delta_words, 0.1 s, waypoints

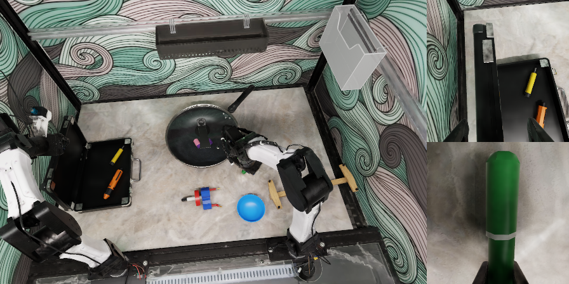R 118 931 446, 17 96 20, 77 -1 -64, 19. L -539 714 441, -1 78 63, 100 1 0, 55. Camera 968, -2 86 52, 100 3 0

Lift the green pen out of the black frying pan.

R left 8 up 47 near 9 tipaway 2 ccw 3 close 19 L right 15 up 8 near 4 tipnear 1 cw 3 tipright 1 close 9
